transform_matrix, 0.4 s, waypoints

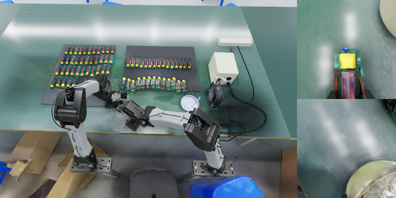R 227 125 43, 23 42 -88, 88 -47 0, 7. L 340 196 15, -3 -58 -81, -100 1 2, 28. Camera -105 9 911, 48 2 -88, 3 -100 -1
right matrix: 0.415 0.881 0.227 0.227 0.777 -0.473 0.415 0.125 0.473 0.004 -0.881 0.043; gripper: 0.007
left matrix: 0.002 -1.000 -0.027 0.340 -0.813 0.014 -0.582 0.196 0.582 0.023 -0.813 0.015; gripper: 0.028

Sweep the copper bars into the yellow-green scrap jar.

right matrix: 0.420 0.882 0.215 0.226 0.788 -0.472 0.396 0.120 0.451 0.004 -0.893 0.037; gripper: 0.036
left matrix: 0.002 -1.000 -0.026 0.340 -0.813 0.014 -0.582 0.197 0.582 0.023 -0.813 0.017; gripper: 0.067
